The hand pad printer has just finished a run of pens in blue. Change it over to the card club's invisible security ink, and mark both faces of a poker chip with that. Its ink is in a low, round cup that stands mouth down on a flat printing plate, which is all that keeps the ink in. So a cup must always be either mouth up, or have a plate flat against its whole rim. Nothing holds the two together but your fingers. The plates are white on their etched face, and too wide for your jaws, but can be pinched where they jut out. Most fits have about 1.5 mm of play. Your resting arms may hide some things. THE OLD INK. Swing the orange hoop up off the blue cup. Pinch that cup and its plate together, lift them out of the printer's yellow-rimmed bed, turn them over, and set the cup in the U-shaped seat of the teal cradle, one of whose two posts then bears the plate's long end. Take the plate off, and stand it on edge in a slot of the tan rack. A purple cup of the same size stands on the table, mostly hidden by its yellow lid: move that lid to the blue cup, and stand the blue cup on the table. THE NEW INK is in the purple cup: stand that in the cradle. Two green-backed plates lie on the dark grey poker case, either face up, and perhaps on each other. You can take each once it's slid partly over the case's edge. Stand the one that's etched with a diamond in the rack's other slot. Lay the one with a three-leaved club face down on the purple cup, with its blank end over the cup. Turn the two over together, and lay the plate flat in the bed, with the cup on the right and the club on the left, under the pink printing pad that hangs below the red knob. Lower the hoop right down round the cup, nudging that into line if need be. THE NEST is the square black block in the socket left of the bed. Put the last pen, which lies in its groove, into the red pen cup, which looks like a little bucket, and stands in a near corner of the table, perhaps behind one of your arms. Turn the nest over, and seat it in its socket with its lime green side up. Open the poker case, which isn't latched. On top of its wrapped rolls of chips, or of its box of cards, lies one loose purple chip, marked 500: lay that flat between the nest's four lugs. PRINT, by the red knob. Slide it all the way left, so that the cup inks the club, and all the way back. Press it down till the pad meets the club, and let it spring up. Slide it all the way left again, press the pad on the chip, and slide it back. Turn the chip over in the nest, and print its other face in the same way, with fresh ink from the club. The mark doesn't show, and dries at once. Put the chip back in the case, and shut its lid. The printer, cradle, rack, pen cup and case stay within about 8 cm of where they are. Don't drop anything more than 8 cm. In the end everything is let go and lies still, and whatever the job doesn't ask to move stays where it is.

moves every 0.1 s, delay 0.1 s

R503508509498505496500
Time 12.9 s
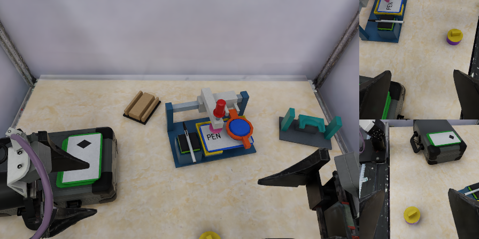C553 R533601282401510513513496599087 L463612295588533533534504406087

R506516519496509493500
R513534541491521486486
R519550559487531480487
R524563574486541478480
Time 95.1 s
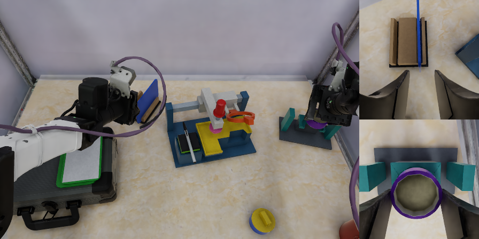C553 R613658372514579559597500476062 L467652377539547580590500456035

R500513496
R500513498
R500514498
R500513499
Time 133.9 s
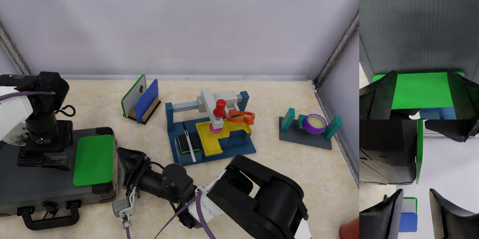C553 R459655335407500536500400499034 L427651329477597500486497599070

R494498501 L500514496
R495498500 L500511499
R497498500 L500510499
R498497500 L502508499
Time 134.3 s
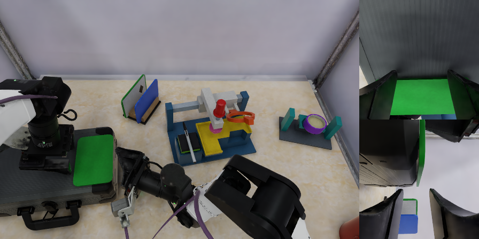C553 R458655335407499536500400499034 L427654329477597498486499599070

R499496500 L503506499
R500497500 L507505499
L510505499
L513505500
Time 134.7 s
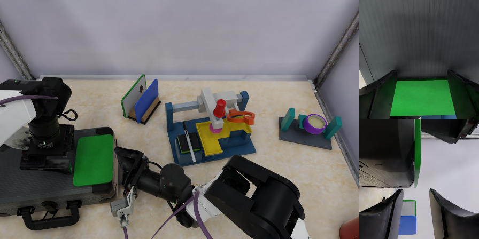C553 R457654335407498535502400499034 L427654329477597498486498599070

L517505501
L521506501
L521506501
L518506501498498498500
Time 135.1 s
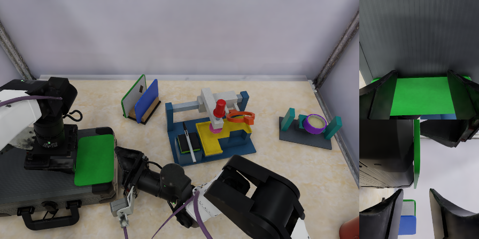C553 R457654335407498535502400499034 L430654329476597499486498599070

L517506501498498498500
L518506501498499497500
L518506501498499497500
L518506501498499497500
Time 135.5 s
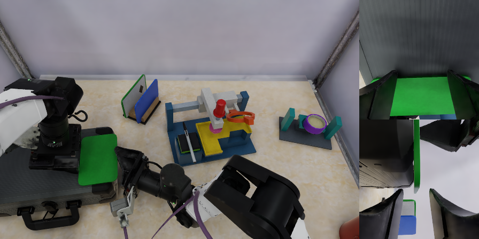C553 R457654335407498535502400499034 L432654329475597499485497599070

L517506501498499497500
L515506501498499497500
L513506501498500497500
L512506500498500497500
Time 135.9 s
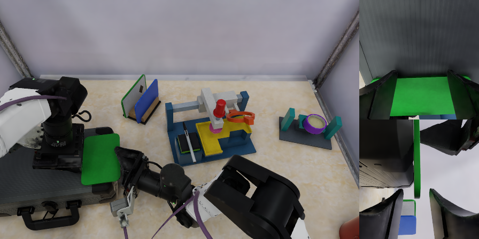C553 R457654335407498535502400499034 L433654330475597499484497599070

L512506500498500497500
L512506500498500497500
L512506500498500497500
L510506500498500497500
L509506500498500497500
L508506500498500497500
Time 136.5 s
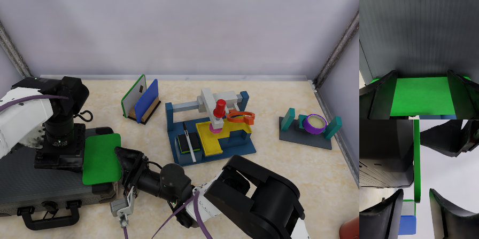C553 R457654335407498535502400499034 L434654330475597498484498599070

L507506499
L507505499
L507505499
L507505499
L507505499
L507505499
L507505499
L507505499
L507505499
R500500500500500500465 L507505499
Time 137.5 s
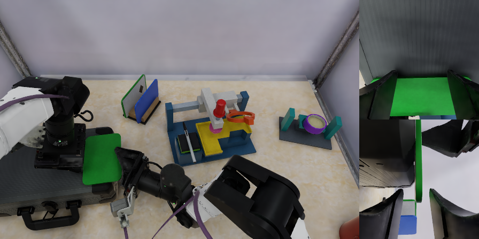C553 R458655335407498535502400499034 L434654330474597498484498599070

R500500500500500500465 L507505499
R500500500500500500477 L507505499
L507505499
L507505499
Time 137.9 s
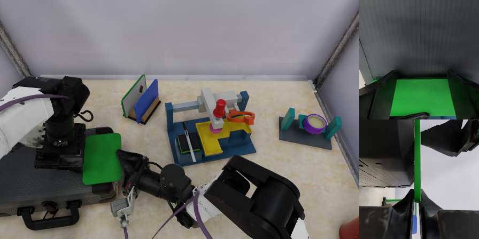C553 R458654335407498536502400499004 L434654330474597497484498599070

L507505499
L507505499
L507505499
L508505499
L507505499
L507505499
L507505499
L507505499
L507505499
L507505499
L507505499
L507505499
L507505499
L507505499
L507501499
L506496499
L503485498
L501475499
R504497499 L501470499501500497500
R508493497 L499469498502500497500
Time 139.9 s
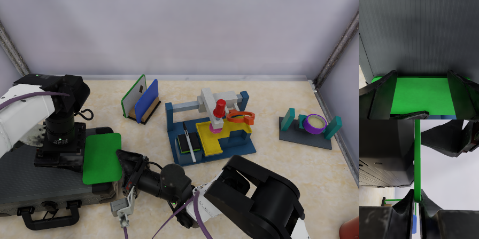C553 R458654335407498536502400499004 L435652330476597496484500599070

R520485492492498499497 L496477495
R531476487483497499497 L493483493
R543466484463495501497 L492485495
R548458484445494503497 L492485496
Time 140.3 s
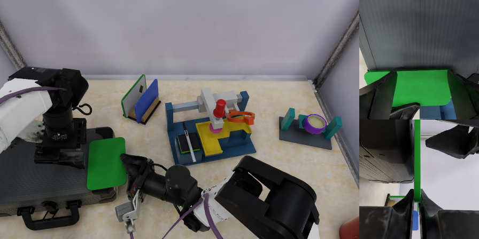C553 R463653330406505533497400507004 L437650330479598496484501599070

R553457486429497505497 L492485497
R553465483418498504497 L491485498
R552484474409499502497 L492486498
R548497469404499500497 L494487498502501502500
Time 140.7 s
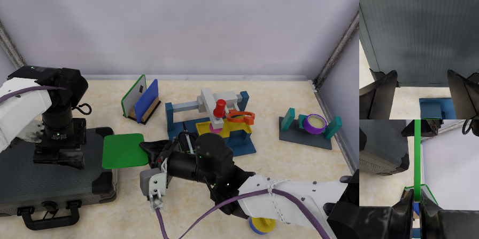C553 R479633329404515525502417556004 L437649330479598495484501599070

R548496466402501501497 L494490498
R548488463402503502497 L494494500
R548479461404505504497 L495499501
R546470461407505506497 L496502501
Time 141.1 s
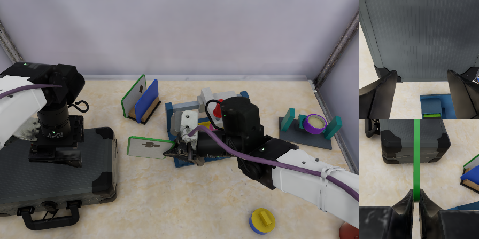C553 R493632325405531509506487599004 L436645329479598497485499599070

R536470464422504507497 L497503502
R527471468437503507497 L499503501
R514477475458500506497 L500503501
R507481483474499505497 L501503501
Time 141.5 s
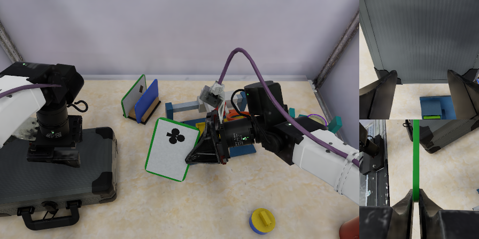C553 R505628319405530497514554583004 L435645329478597497485499599070

R502482490487498505497 L501503501
R501483496493498505497 L501503501
R501483498496498505497 L501503501
R501483499498498505497 L501503501
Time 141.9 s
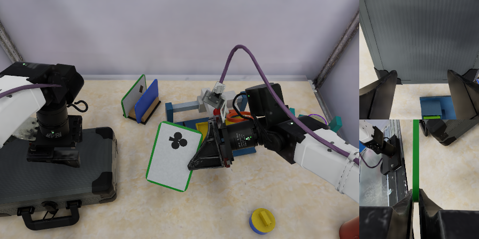C553 R506627315405529492514566574004 L435645329478597497485499599070

R500485500499498504497 L501502501
R501490501 L501502501
R501496501 L501502501
L501502501
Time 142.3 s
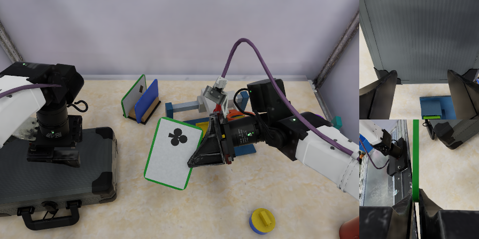C553 R506623315404525490510567573004 L435645329478597498485499599070

R501502500 L500502501
R501503500 L500502500
R501502500
R500502501
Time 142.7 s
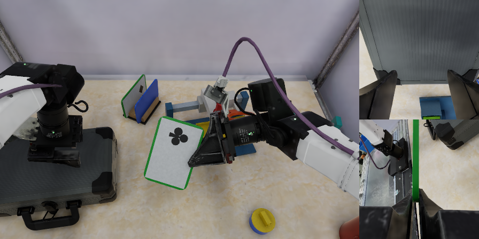C553 R506623315404525489509568573004 L435645330478597497485499599070

R500502501
R500502501
R500502501
R500502501
hold
R495502503507500498497 L506492496504502496500
R490502506514500497497 L511482493508504492500
R478502513531500494497 L524459485518510482488
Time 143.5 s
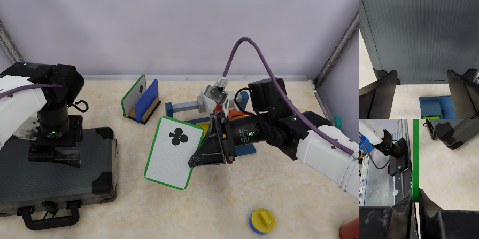C553 R506623315404525490510567574004 L435646330478598498485499599070

R467500521545500491497 L537435478527516472488
R456495527559499490497 L548416474536523466482
R453491534567500491497 L555408473541528464490
R454491541571503492497 L558414476541533466484
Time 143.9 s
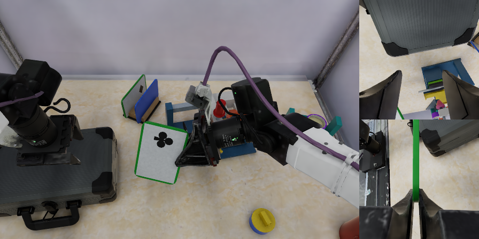C553 R497625317406535496510537592004 L443629322499597524494476597053

R455489545573505493497 L560420478541536469490
R455488547573507494497 L556441490535532476490
R455491547571509494497 L552459499529528481500
R464497542559510495497 L543479507520520487500
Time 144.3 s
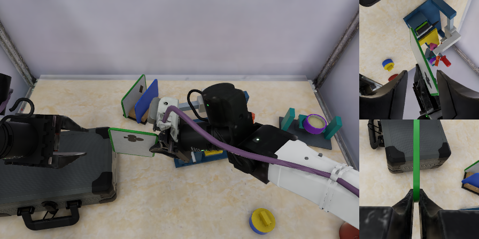C553 R483622323408535517508474596004 L455609316531579553506443582039

R472501537547511496497 L533491512513514491500
R487497529531510498497 L522492511510509494500
R494491522521508501497 L516490508509507495500
R498490514513506503497 L513489505507506496500
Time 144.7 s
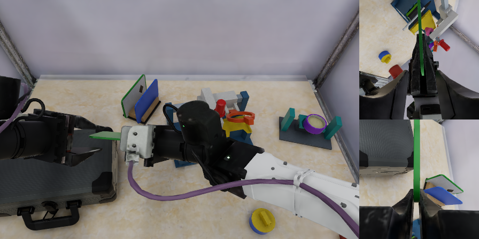C553 R475624331411530533508438578004 L461608318541572556510436576038

R497493509508505503497 L512490502506506496500
R497497506505504502497 L511491501506506496500
R497500504503504502497 L511491500506506496500
R497501502503503502497 L510492500505505497500
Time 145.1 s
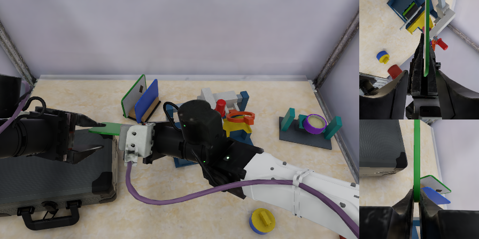C553 R474621333411526537511432573004 L462607319542570557511434574038

R497502501 L507493499503503498500
R498502501 L503494499503502499500
L500496499
R500498500 L499497499
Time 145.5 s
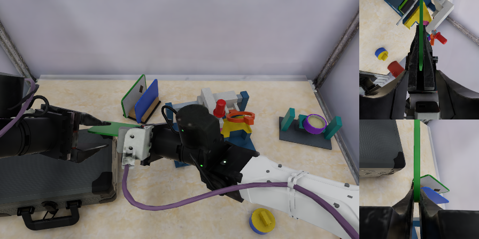C553 R474622334412524540513431571004 L465606319546568557512431572038

L498498499
hold
hold
L499502500
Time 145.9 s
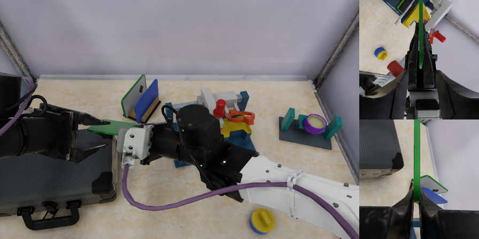C553 R474621334412523540514431571004 L465605319547567558512430571038

L499502500
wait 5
L501505503
L503508506
L506512509
L508512512
L509512514
L508510515
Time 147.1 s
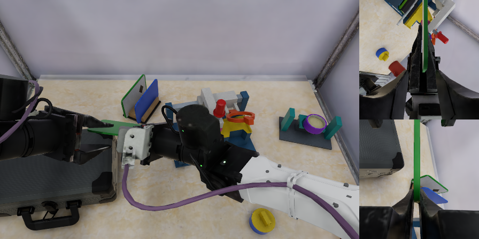C553 R474622334412524540514431571004 L466608320547568557513431571038

L507509514
L505505511
L505506510
L505506510
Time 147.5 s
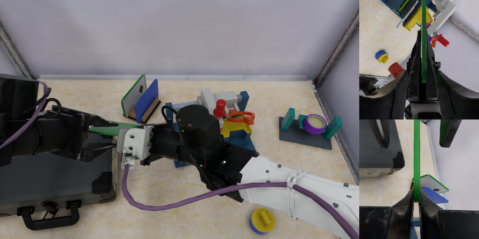C553 R474622334412524540513431571004 L467610322547567557513431571038

L506508510
L506508510
R500498500 L505506508
L503503507
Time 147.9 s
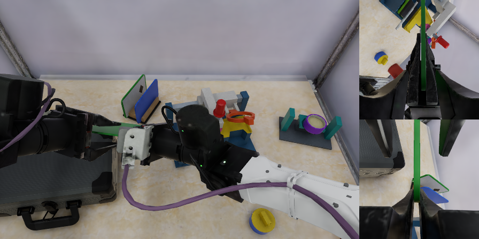C553 R474622334412524540513431571004 L468612323547567557513431571038

L502502505
L502502505
L502502505
L502503504
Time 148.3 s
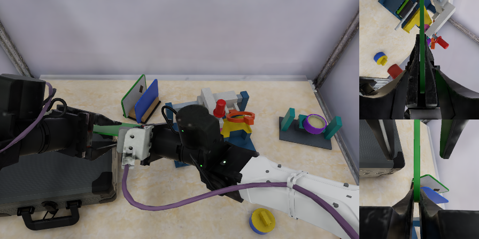C553 R474622334412524540513431571004 L469612324547567557513430571038

L501502503500499500463
L501501501500500500463
L500500500500500500477
hold
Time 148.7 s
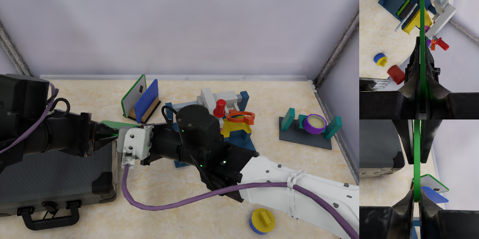C553 R474622334412524540513431571004 L469613325547567557513431571004

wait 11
R500499500500499500523
R500499500500499500523
R499499500500499500520
hold
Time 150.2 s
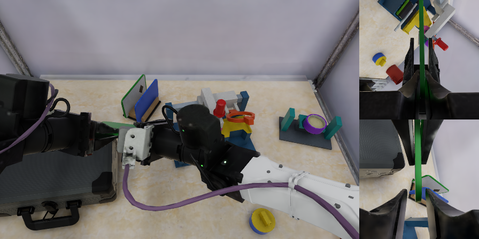C553 R474621333411524540513431571025 L469613325547567557512431571004

R500503502
R500503502
R500503502
R506501500
R513499496
R528496489498501499500 L503501498503504506498
R543494480496501499500 L506501496506507511498
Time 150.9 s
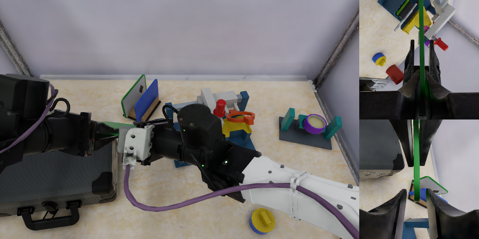C553 R474620332411523539513431571025 L469613325546567557512431571004

R556501476484503497500 L512504491511514523498
R560509477472504496500 L517503486516521533498
R559523475455507496500 L519502483521526542498
R557540471441508495500 L516502483524528547498
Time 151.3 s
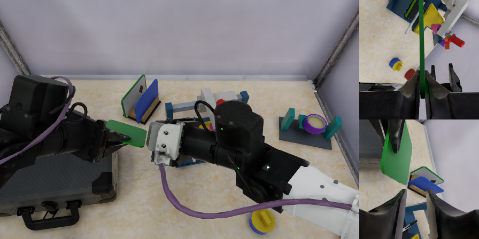C553 R490612328411524540517436575025 L475615322542571556536430561004

R553542466433511496500 L512505484525528550498
R550534461430513498500 L508506485526527552498
R546523456429515500505 L506506487527527553498
R544516452429517502505 L505504488528526553498
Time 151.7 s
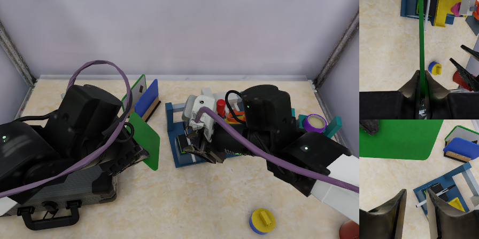C553 R506620324417545531526482595026 L485617315530574561580446526004

R539509452429519503505 L504501490529525553498
R534506452429520504500 L504499492530525553498
R527502454428521505500 L504496492531524553498
R522498457428522505500 L505494493532523553498
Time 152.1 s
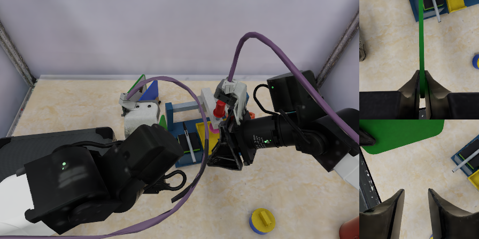C553 R519620316419556518543535583031 L492622308517569570599488488004

R516491462428523506500 L507492493534522552498
R512485467429524507500 L509490494536521551498
R506480474431524508500 L510489494537519550498
R501478479433524509500 L509492493538517550498
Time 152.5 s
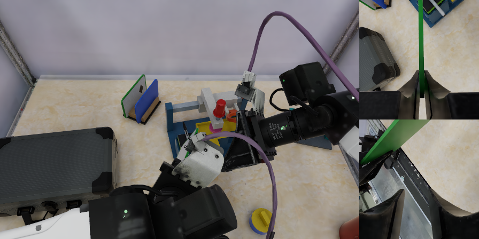C553 R524618309419558503555574538031 L499623302510555583584540463004

R490484484443520508505 L505492496533511542498
R481491487453516508505 L502489498528507533498
R478498490467510506500 L497484502520501519498
R479505492477506504500 L494483504515498510498
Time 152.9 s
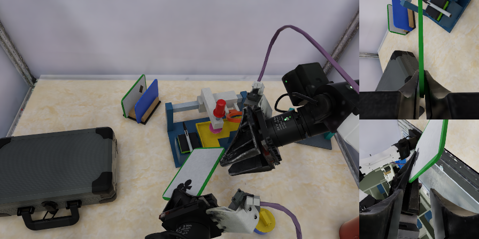C553 R523614307415553495553584491036 L504625299509537593553577464004

R484506492484503503500 L492486503510497505498
R490504494489501502500 L492491502508497504498
R496503494491501502500 L491493501506497503498
R497502493492500502500 L491494501505496503498
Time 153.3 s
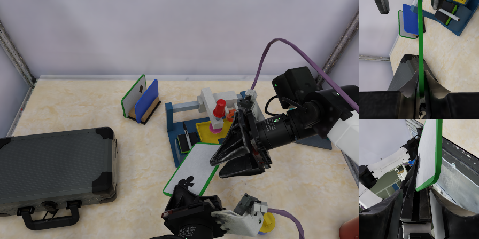C553 R519615306414551493551584480036 L504623300508531595549581469004

R498503492492499501500 L492494500504497502498
R498503492493499501500 L494495500503498501498
R498503492493499501500 L496497500
R499503493494499500500 L497499500
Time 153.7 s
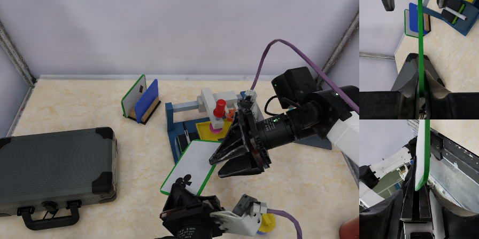C553 R519614306414550493550584478036 L503621300506527596549583473004

R500502495495499500500 L498500500
R500501497
R500502499
R500502501
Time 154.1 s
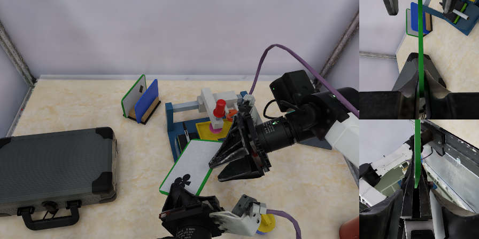C553 R519615304413549490550583475036 L502621300505527596548584474004

R500502501
R500502502
hold
hold
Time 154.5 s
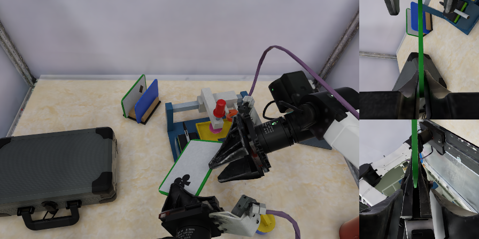C553 R519615304414549489550582473036 L502621300505527596548584474004

hold
hold
hold
hold
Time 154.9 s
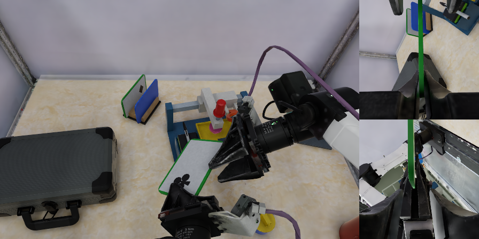C553 R519615304414549489550582474036 L502621300505527596548584474004

hold
R497501500
R493502500
R489504499
R487506500
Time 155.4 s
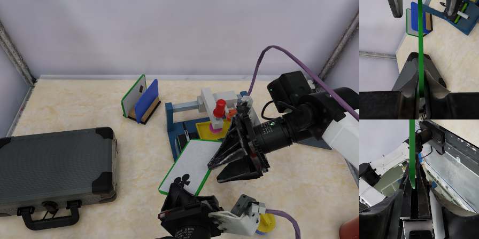C553 R518615304414549488550583475036 L502621300505527596549584474004

R489508500
R491507502
R492506502
R492506502501503499500
